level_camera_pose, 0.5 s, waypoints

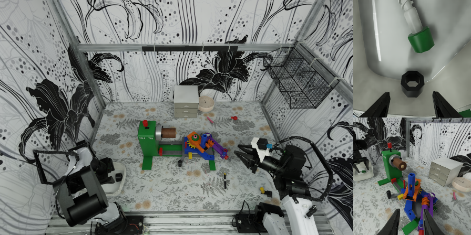R 260 627 349, -78 17 60, 61 -1 80, 34. L -314 818 317, 28 96 5, -22 1 98, 58. Camera 884, 0 77 64, 100 0 0
R565657337422517560561499580034 L421705329528596505478501598058

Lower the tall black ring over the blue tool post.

R565657337422517560561499580033 L424709330526596505479501598059
